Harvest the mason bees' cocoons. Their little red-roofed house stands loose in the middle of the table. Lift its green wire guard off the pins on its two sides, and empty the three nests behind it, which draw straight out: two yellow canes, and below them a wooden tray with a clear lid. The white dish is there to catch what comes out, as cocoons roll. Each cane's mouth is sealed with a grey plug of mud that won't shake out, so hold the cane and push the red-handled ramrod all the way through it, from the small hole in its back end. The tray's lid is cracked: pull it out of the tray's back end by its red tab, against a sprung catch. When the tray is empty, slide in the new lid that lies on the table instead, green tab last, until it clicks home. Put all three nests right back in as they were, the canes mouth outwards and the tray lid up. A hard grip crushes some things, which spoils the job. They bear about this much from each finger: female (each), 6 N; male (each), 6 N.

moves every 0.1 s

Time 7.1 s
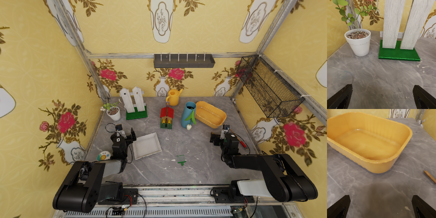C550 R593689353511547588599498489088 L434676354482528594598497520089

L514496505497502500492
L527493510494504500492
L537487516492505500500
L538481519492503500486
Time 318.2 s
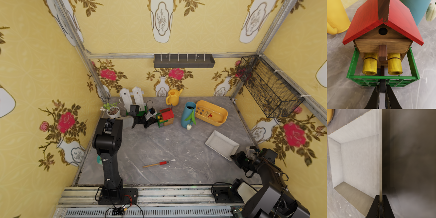C550 R604695315478579558560558444003 L485689379580552530535500406007

R492505504505495503497 L499502500
R492506502504496504497 L499502500
R492506501503496503497 L499502500
R492503500503496503497 L499502500
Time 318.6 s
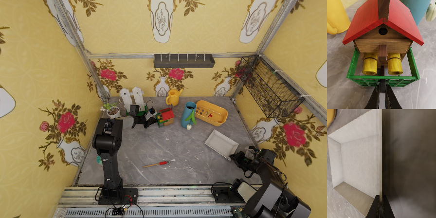C550 R604697316477577560560560447003 L485689379580552530535500406007

R492502499502496503497 L499502500
R493501498502497503497 L499502500
R492501498502497503497 L499502500
R492501498502497503497 L499502500
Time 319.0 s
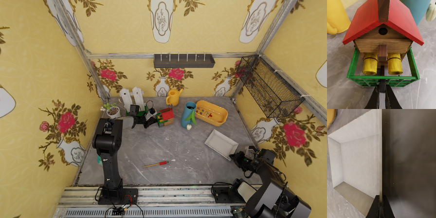C550 R604697317477576560560560447003 L485689379580552530535500406007

R491501498501496503497 L499502500
R492501497501497503497 L499502500
R492501497500497503497 L499502500
R493500497500498503497 L499502500
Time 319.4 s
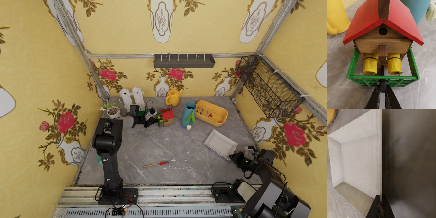C550 R603697316475576560561561449003 L485689379580552530535500406007

R495500498 L499502500
R497500499 L499502500
R498500500 L499502500
L499502500
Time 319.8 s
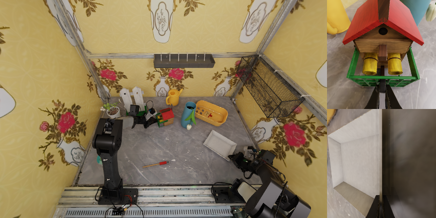C550 R602697316474576560561561449003 L485689379580552530535500406007

L499502500
L499502500
L499502500499500501526
L499502500499500501526
R500500500500501500518 L500500499499501500520
R500500500500501500518 L502491499501502497500
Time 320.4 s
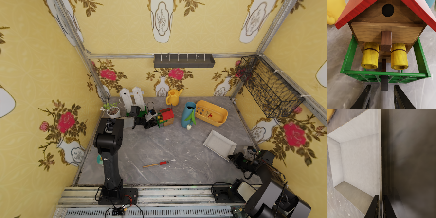C550 R601698315472576559559562448012 L484694379576557530537500407032

R501499501501501500514 L503486500502503496500
R506495506503501498500 L503486500502502496500
R507495506503500497500 L503486500502502496500
R506495506503500497500 L503486501502502496500
